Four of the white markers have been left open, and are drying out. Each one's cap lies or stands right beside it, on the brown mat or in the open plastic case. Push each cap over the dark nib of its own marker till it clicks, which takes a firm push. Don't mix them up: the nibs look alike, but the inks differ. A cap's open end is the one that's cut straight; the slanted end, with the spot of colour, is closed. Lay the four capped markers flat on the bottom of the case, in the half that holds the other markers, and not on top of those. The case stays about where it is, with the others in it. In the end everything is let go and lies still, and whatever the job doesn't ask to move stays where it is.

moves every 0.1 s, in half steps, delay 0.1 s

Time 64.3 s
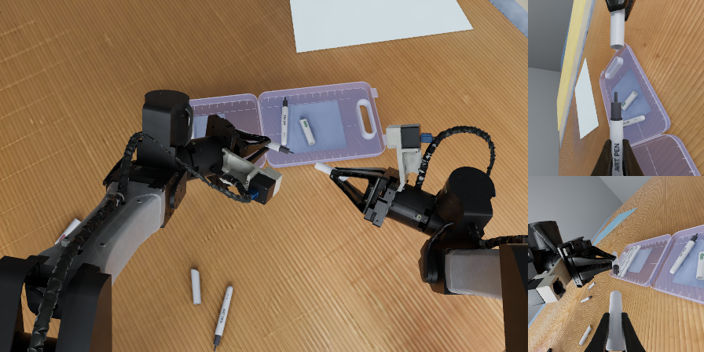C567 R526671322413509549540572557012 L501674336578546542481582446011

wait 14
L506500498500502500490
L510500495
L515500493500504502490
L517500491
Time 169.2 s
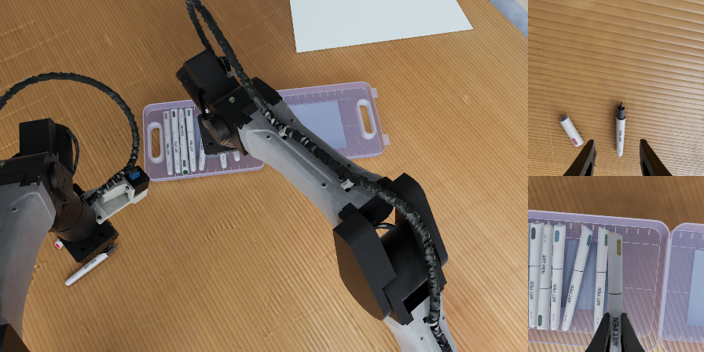C567 R486688348492591541598500521011 L436686301502600504567502425041

R512490527512516499490 L483524467487498507500
R512488525512514499490 L483528465485498507500
R512488525512514499490 L483528461483496507500
R510488525512514499490 L485524463484496505500
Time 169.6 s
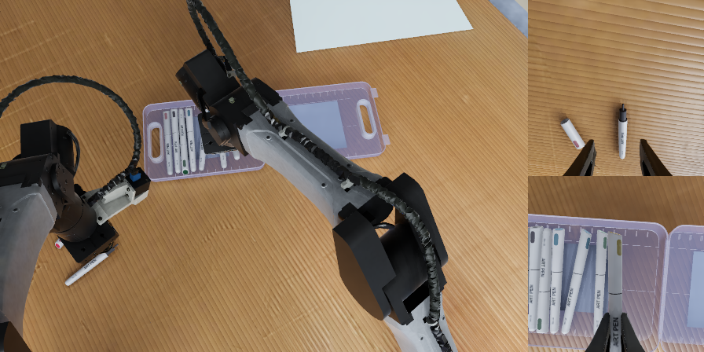C567 R486688349492591541598499520011 L436687302501600505565503424041

R510488523512514499490 L485520461484496505500
R510490523510514499490 L485518461484496505500
R510490523510512501490 L485518461484496505500
R508490523510512501490 L485516461484496505500
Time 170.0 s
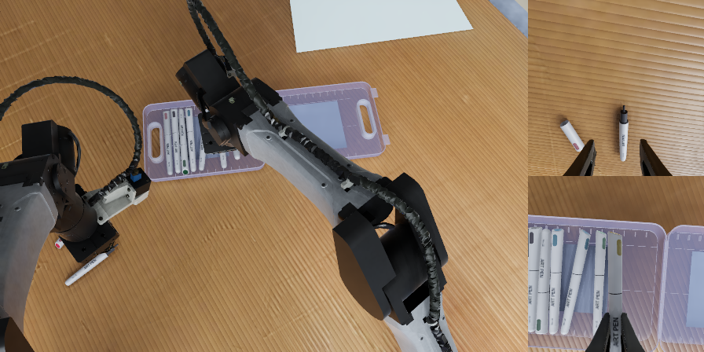C567 R486688349492591542598499520011 L436688302501600505565503424041

R508490523510512501490 L485516459484496505500
R508490523510512501490 L485516461486496505500
R508490523510512501490 L485516461486496505500
R508490523510512501490 L485516459484496505500
R508490521510512499490 L485514459484496505500
R507492519508508499490 L485514459484496505500
R505494514506506500490 L485514461486496505500
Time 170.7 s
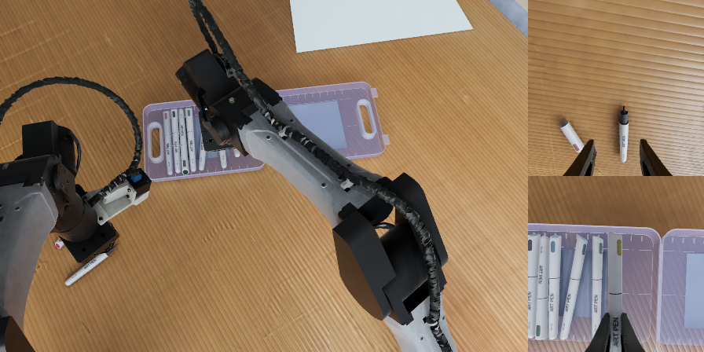C567 R486687350494590544599499517011 L436688302501600505565503424041

R503494510 L485514461486494505500
R503496510 L489512465486496505500
R503496508 L490508471488496505500
R504496506 L492508471488496503500
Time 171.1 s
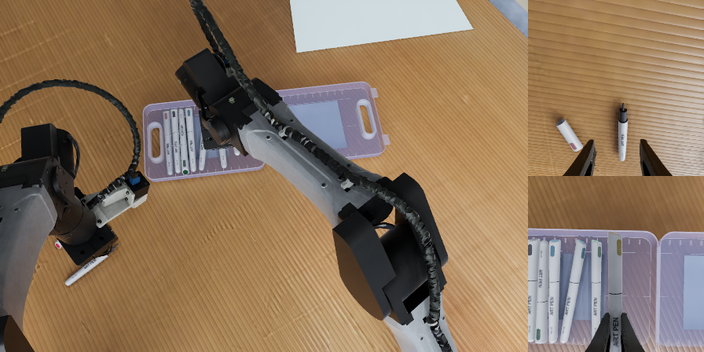C567 R487687351494589545599499515011 L435689301500600503566502425041

R504498506 L492508471490496503500
R504498506 L492508471490496503500
R504498506 L492508471490496503500
R504498504 L492508471490496503500
R504498504 L492508473490496503500
R504498504 L494504477490498503500
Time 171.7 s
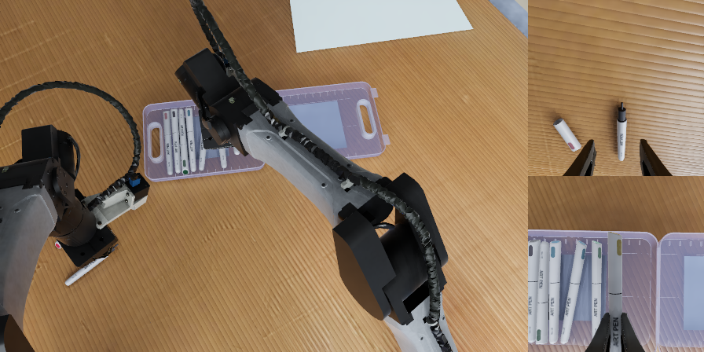C567 R486687351494589546599499515011 L434690300500600502566501425041

R504498504 L495500484494498502500
R504498504 L497500488
L497500490
L497500490
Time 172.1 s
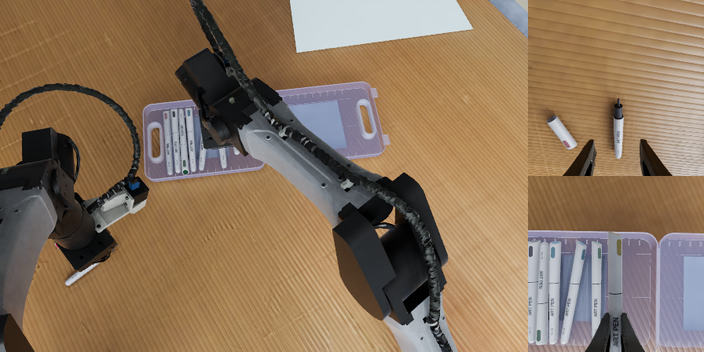C567 R486687351494589546599499515011 L434690299499600500566501425041

L497500490
L499500490
L499500492
L500500496
hold
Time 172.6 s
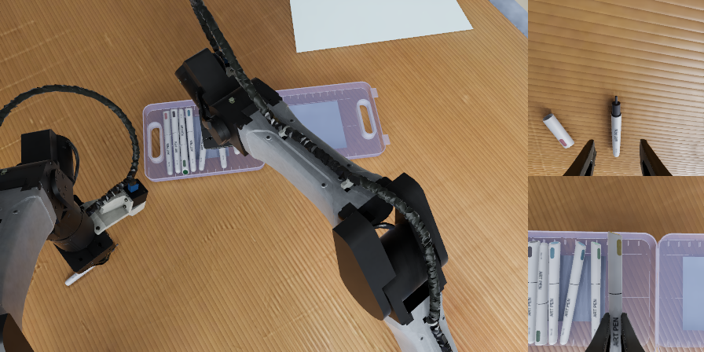C567 R487687351494589546599498515011 L434690298499600499566500425041

hold
R498510500 L498508498
R498522500500502500490 L496518498
R500534498 L496530498
R502546494498504498490 L494532504
R505550490 L495530508
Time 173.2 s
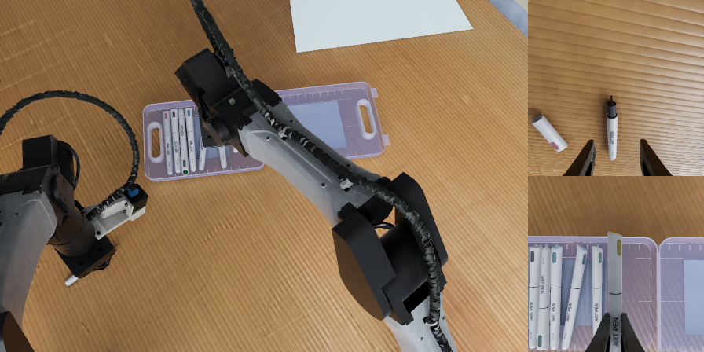C567 R486687352494588548599499514011 L433693296500600497567498426041

R502546494 L495528510
R502544496 L497524512
R502544494 L497524510
R505548492494500496490 L497522510
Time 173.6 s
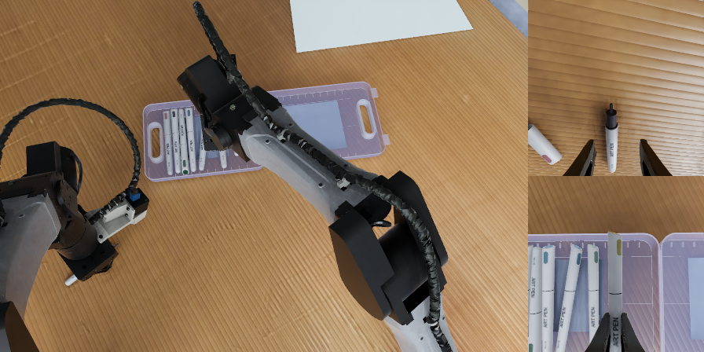C567 R487690352494587548599500512011 L433696296499600498567499426041

R505552490494500496490 L497522508
R505550492494500496490 L497518508
R505552490492500495490 L497516508
R505546490492500495490 L497512508
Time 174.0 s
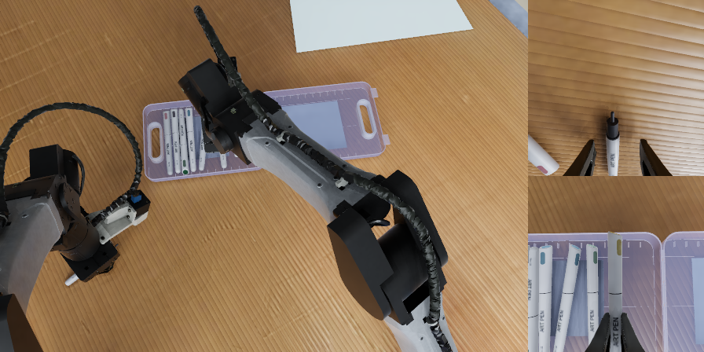C567 R486691352494587549599500512011 L433698296499600498567499426041

R505546490492500495490 L498510506
R505546488493500493490 L500508504
R505548488493498493490 L500508504
R507548487493498493490 L500508504
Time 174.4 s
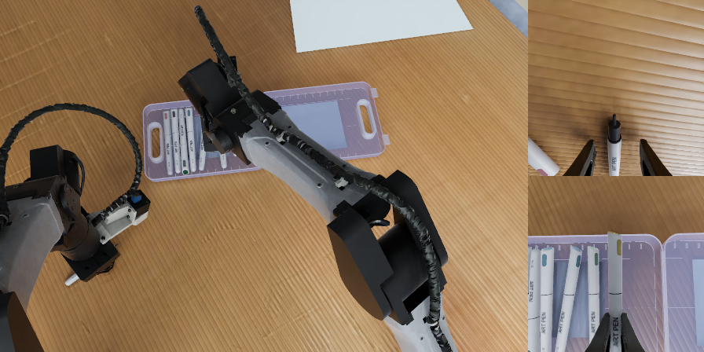C567 R486691353494587550599501512011 L433699296499600498567499426041

R507548489491500493490 L500506504
R507546487491500493490 L500506504
R505542488493500493490 L500506504
R505542488493498493490 L500506504
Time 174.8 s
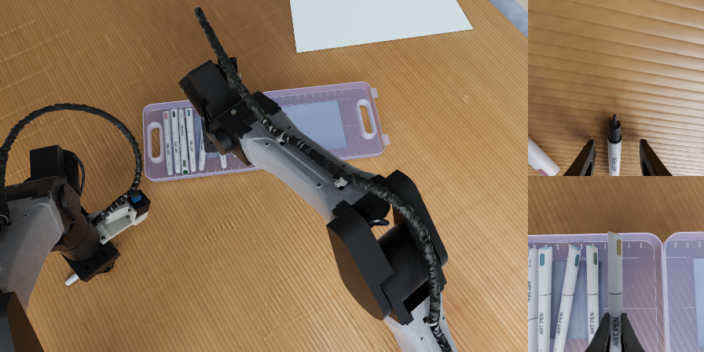C567 R486692353494587550599501512011 L433699297499600499567499426041

R507542489493498493490 L500506504
R505542488491498493490 L500506504
R505542488491498493490 L500504502
R505542488493498493490
R505542488491498493490
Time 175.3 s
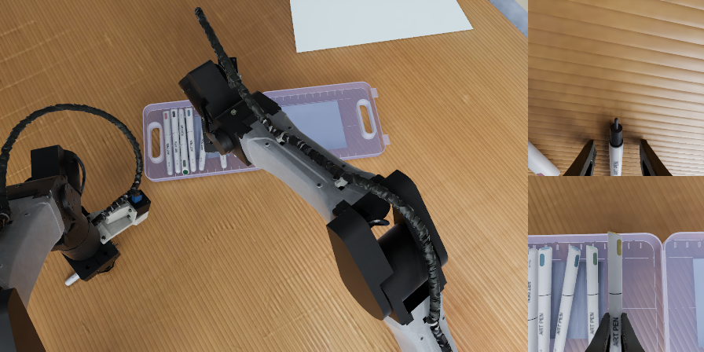C567 R486692353494587550599501512011 L433700297499600499567499426041

R507542489491498493490
R505542488491498493490
R505542488491498493490
R500500500500500500490
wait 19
L500500500500500500460
L500500500500500500460
L502494496498500500481
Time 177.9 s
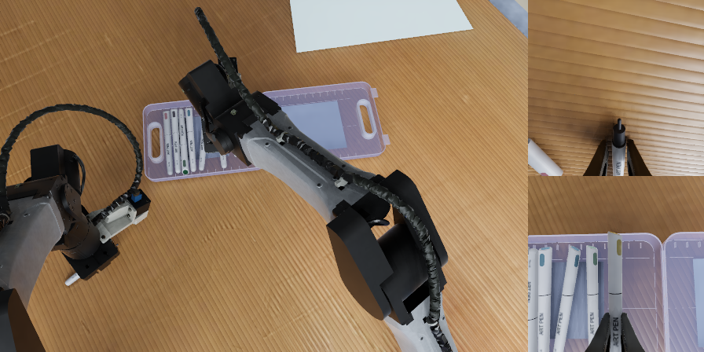C567 R486692353494587550599501512011 L433700297499600499567501425015

L502494496498500500489
L502494496498500500489
L500494496498500500489
R500506496498500498490 L500494496
R501512492494498496490 L500494496
R503520488492498495490 L500472496
R503526486491498493490 L500452496
R503534486491498493490 L510430499499490486490
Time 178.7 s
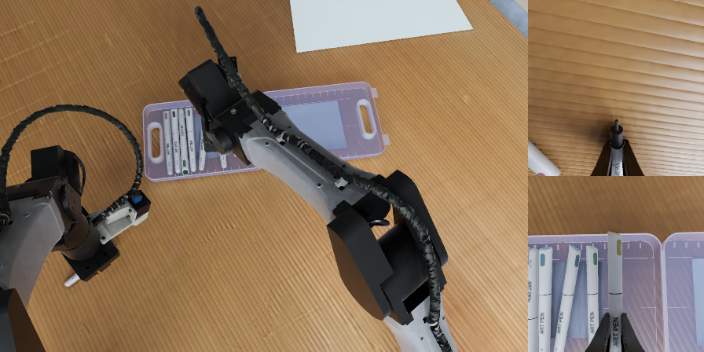C567 R486691353494587550599500512011 L433700297499600499567500425011

R501536486493498493490 L518410503504480476490
R501538488492498495490 L538408501505472464490
R501538488492498495490 L561416491501466458490
R501540488492498495490 L578428484498466456490
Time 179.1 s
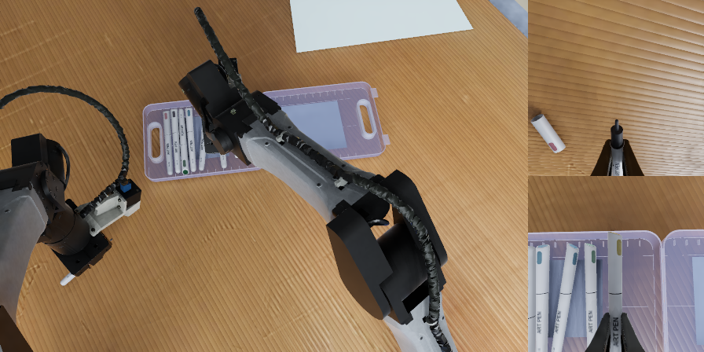C567 R487692352494587549599500512011 L434690296508600498571493430011

R501540488492498495490 L580436484495468457490
R501540488492498495490 L567444491499472466490
R501538488494498496490 L558446499500476470490
R501538488494498496490 L552450502502480474490
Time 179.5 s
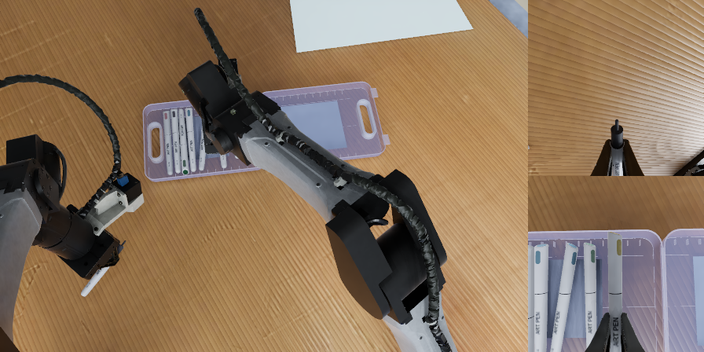C567 R487693352495587549599500512011 L443685293524597495578478441011

R501534490494498496490 L548452504502482476490
R499526492494498498490 L538458505503486482490
R499522492 L532458507505488484490
R499520492 L529458508505488486490
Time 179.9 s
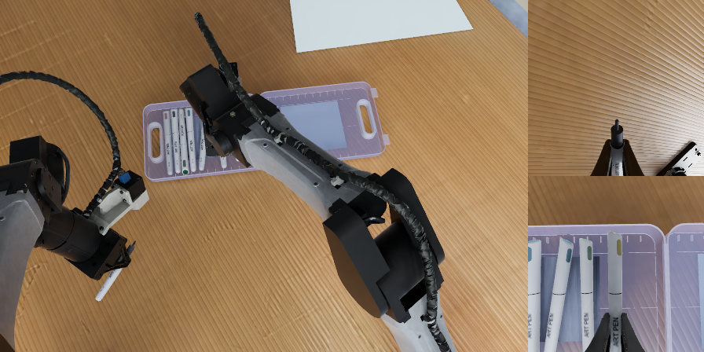C567 R487695352495588548599499512011 L447683292532595495579470447011

R499518492 L527460508505490486490
R499518492 L527460508505490486490
R499518492 L527460508505490486490
R499518492 L525460508505490486490
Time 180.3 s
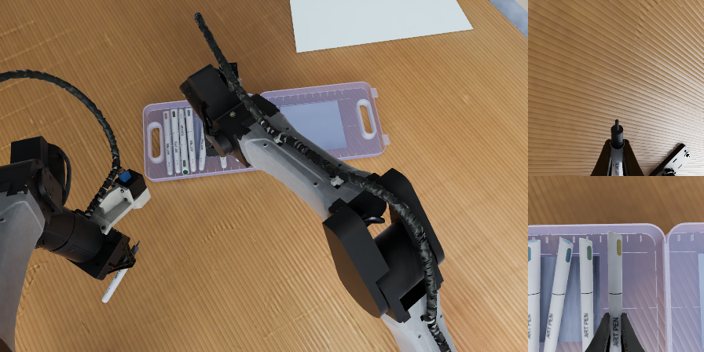C567 R487695352495588548599499512011 L450681291536593495580466451011

R499518492 L523460510507492489490
R498516494 L519462510507492491490
R498512494 L517464511507494491490
R496508494 L515466511507496493490
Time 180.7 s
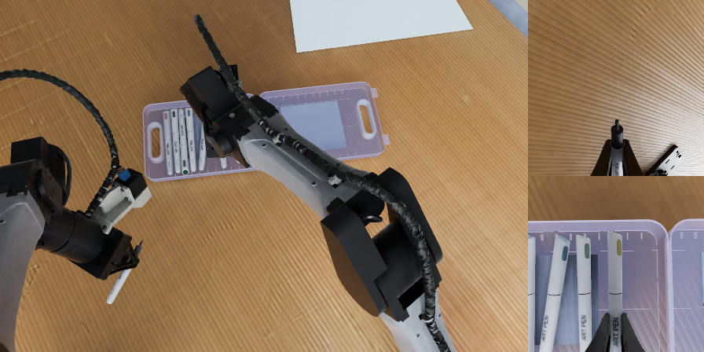C567 R487696351496588547599498512011 L451680291539592495581464453011

R496506494 L513468511509496493490
R496506494 L513470511508496495490
R496506494 L513470511508496495490
R496506494 L511472511506498494490
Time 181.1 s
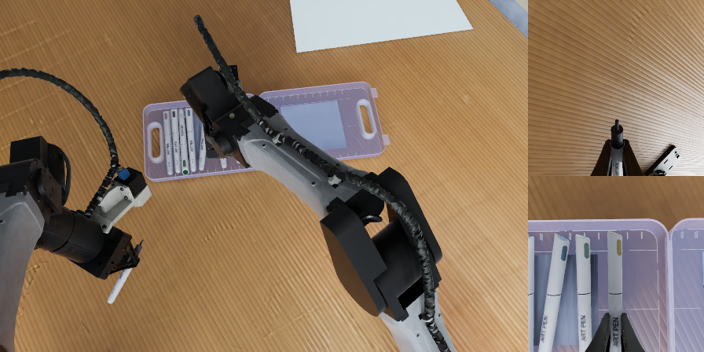C567 R487696351496588547599498512011 L451679291539592495581463454011

R496504496 L511472511506498494490
R498504496 L511472511506498494490
L511472511506498494490
L511472511506498494490
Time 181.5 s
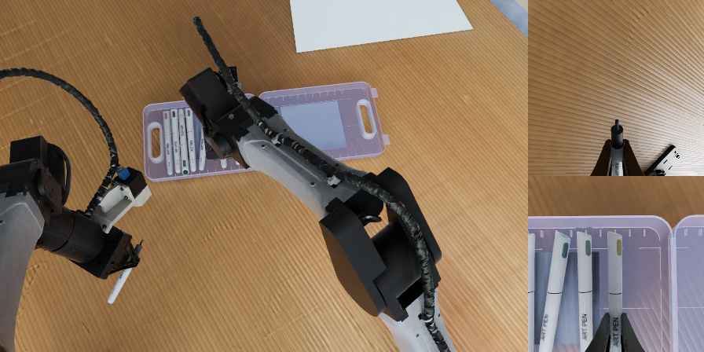C567 R487697351496589546599499512011 L451679291539592496581463454011

L511472511508498495490
L511474511508498495490
L511474511506496494490
L511474511506496494490
L511474511508498495490
L511474511508498495490
R498498500500500500514 L511474511508498495490
R500498500500500500507 L511474511506498494490
R500498500500500500505 L511474511506498494490
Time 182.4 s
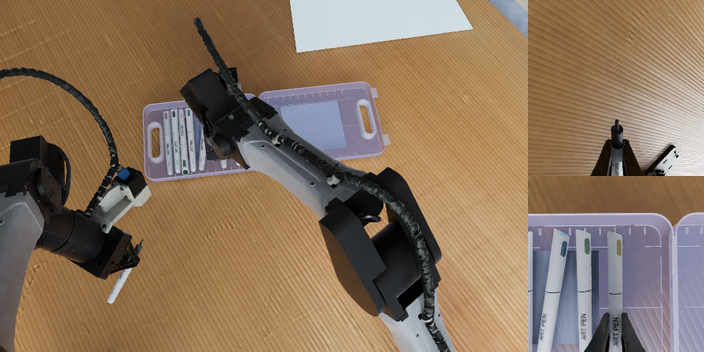C567 R487697351496589546599499512017 L451679291539592495581463454011

L511474511508498495490
L511474511508498495490
L511474511506498494490
L511474511506498494490
R500478502 L527474512505492488490
R500456502 L543472513503486482490
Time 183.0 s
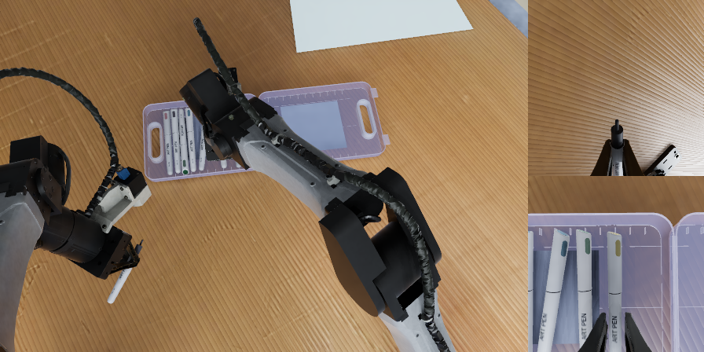C567 R487697351496589546599498512018 L452679291539592495581463454011

R500438500504488498500 L551472514502484478490
R498422502508478497500 L549474514502484478490
R499420492512464495500 L541478511500486480490
R499408490516456495500 L537480511501488482490
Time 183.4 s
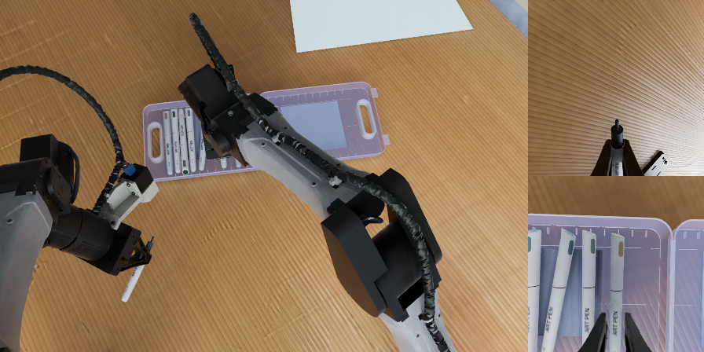C567 R487695350495589545598496518018 L456678292545589496580458458011

R497406484520450496500 L527480510501490486490
R491410485522448496500 L521482508503492488490
R490418479524446496500 L517482507503494490490
R486424475526444496500 L515484507505496492490
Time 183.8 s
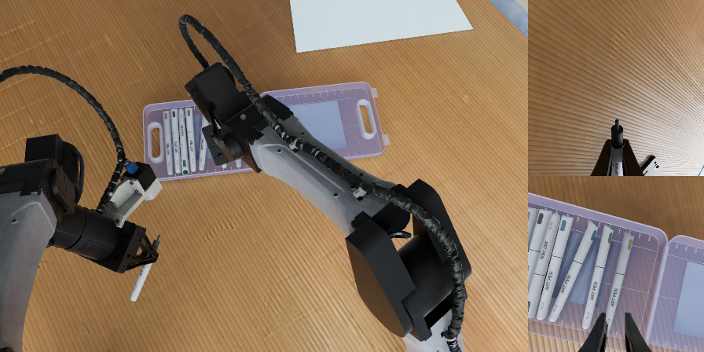C567 R488687346488587548592491539018 L459678293548588497580454461011

R483426467528444496514 L513482507505498492490
R479422466530444498514 L513482507505498492490
R475422462532444499508 L513482507505498492490
R475424460532446499500 L513482507505496492490
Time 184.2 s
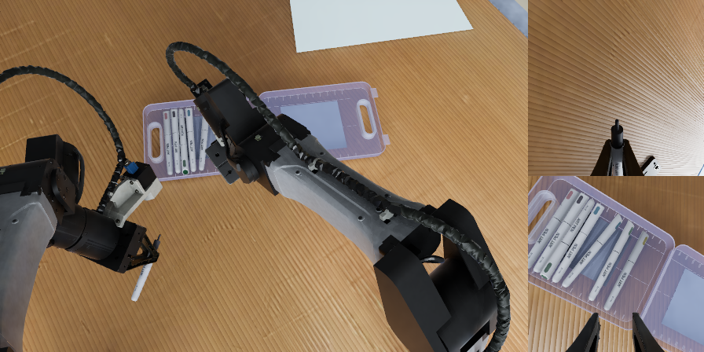C567 R488682339480584550578483560031 L459678293548587497580454462011

R475428456534446499500 L513482507505496492490
R476432452534448499500 L513482507505498492490
R478436448534448497500 L513482507505498492490
R476436448536448499500 L511482507505498492490
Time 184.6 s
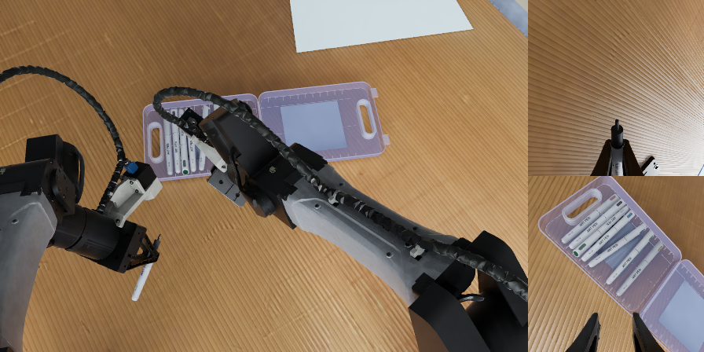C567 R486678330470580552559473576032 L459678293549587497580454462011

R474438446538450499500 L511482507505498492490
R474440444538450499500 L511482507505498492490
R475444442538450499500 L513482507505498492490
R475446442540452499500 L512482505504498494490
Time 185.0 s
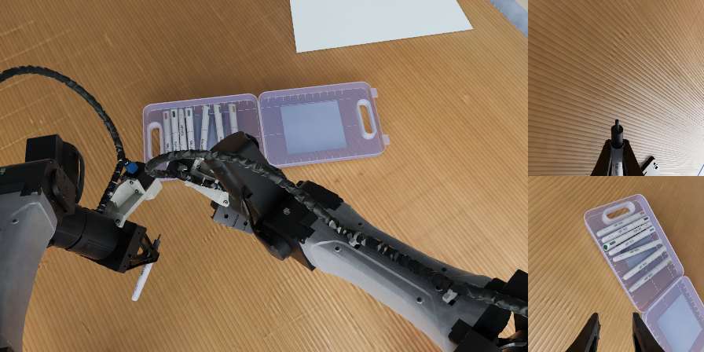C567 R484675319460575553537460584032 L459678293549587497580454462011

R475448442540452499500 L511482507504498494490
R473450442540454499500 L511482507504498494490
R473452442542454501500 L512484505504498494490
R475456442542456501500 L511482507504498494490
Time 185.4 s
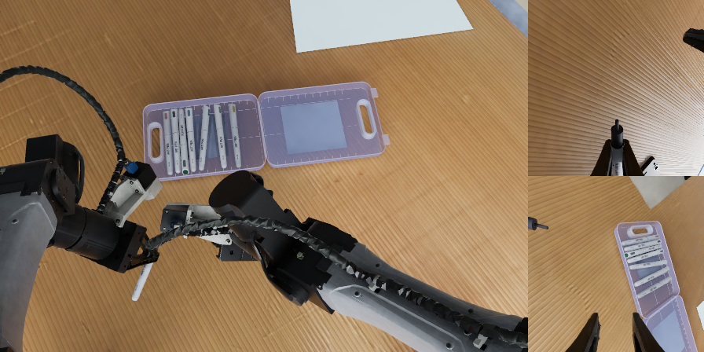C567 R482673308450569553514447584032 L459678293549587497580454462011

R474458444544456502500 L511482507504498494490
R472458446544458502500 L511482507504498494490
R472458450546458502500 L512484505504498494490
R474460450546460504500 L511484507504498494490
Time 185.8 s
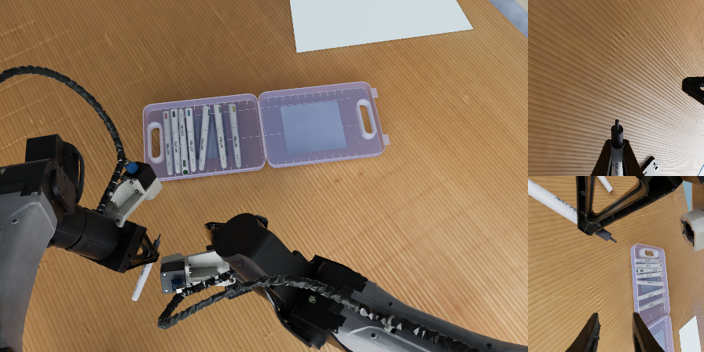C567 R479673297441563550493434575032 L459678293549587497580454462011

R473462456548462504500 L512484505504498494490
R473464458550464504500 L509484507504498494490
R471464464550464506500 L509484507504498494490
R473466466550464506500 L510484505504498494490
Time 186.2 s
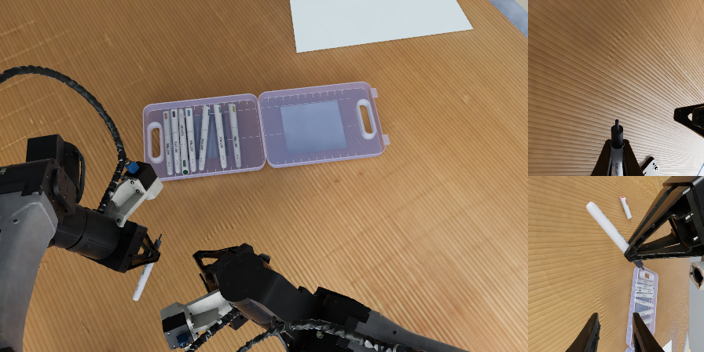C567 R476675287432557547475423558032 L459678293549587497580454462011

R472464474552466508500 L507484507504498494490
R470466474552466508500 L508484505504498494490
R468470479554466508500 L508484505504498494490
R467478483554468508500 L508484505504498496490
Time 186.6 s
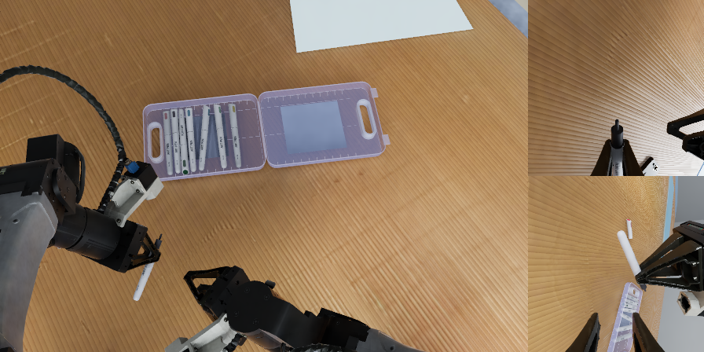C567 R474676282426550544466414539032 L459678293549587497580453462011

R467486487552468506500 L508484505502498496490
R465486489552466508500 L508486505502498496490
R464480495549468510500 L508484505504498496490
R468478499545472512500 L508484505504498496490
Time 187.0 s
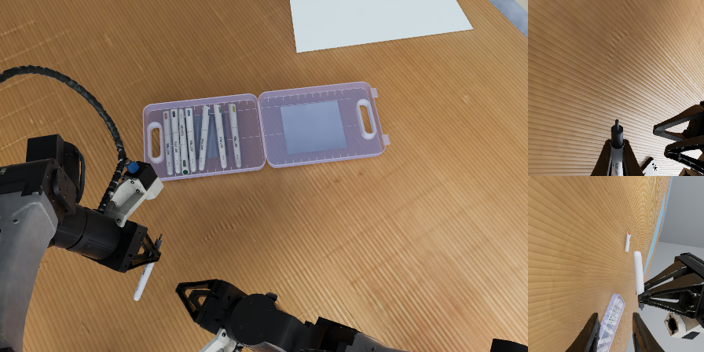C567 R471679280420543542459410514032 L459678293550587497580453462011

R476470502533480513500 L508484505504498496490
R478466504523488514500 L508486505504498496490
R479466508515492513500 L508486505504498496490
R481474511509496511500 L506486504
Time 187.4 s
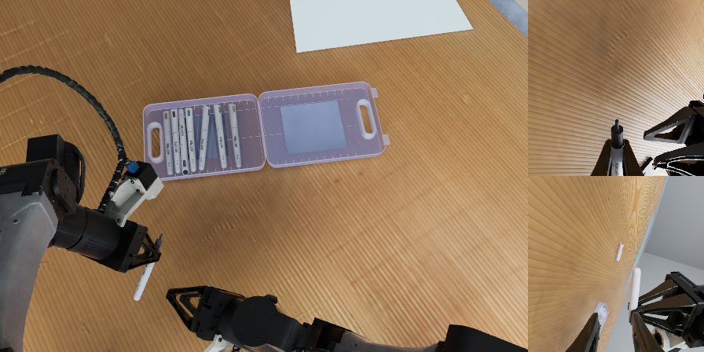C567 R467680279415535538460409494032 L460677293550587497580453462011

R481476511507496509500 L506486504
R479472514505498510500 L506486504
R477470516505500510500 L506486504
R479472516505500510500 L506488504
